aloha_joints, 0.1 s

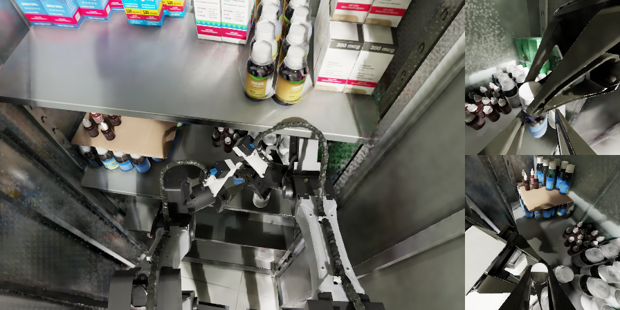R joints 6 81 59 -29 -47 -42, 334 32 192, 35 77 -53, 91 -41 1, 23. L joints 10 77 24 32 57 21, 328 37 150, 63 -75 -20, -77 -64 -4, 43. Camera -3 9 843, 50 7 -87, 14 -99 0
[0.173, 1.347, 0.420, 0.551, 1.000, 0.359, 0.46, 0.110, 1.417, 1.038, -0.506, -0.824, -0.740, 0.24]

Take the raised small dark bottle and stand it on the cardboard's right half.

[0.172, 1.364, 0.424, 0.550, 0.974, 0.344, 0.32, 0.108, 1.417, 1.038, -0.505, -0.824, -0.739, 0.16]
